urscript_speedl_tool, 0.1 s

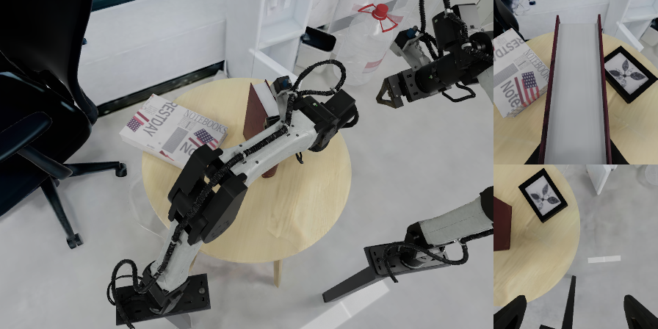R 399 593 532, -19 91 37, 91 2 42, 94. L 124 682 490, -31 70 64, 92 5 39, 42. Camera 879, 7 87 48, 100 -8 0

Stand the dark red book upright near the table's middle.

speedl(in_tool([0.000, 0.000, 0.000, 0.00, 0.00, 0.00]), a=5) # right
rq_move(0) # right
speedl(in_tool([0.004, 0.001, -0.003, 0.00, 0.00, 0.00]), a=5) # left
rq_move(255) # left
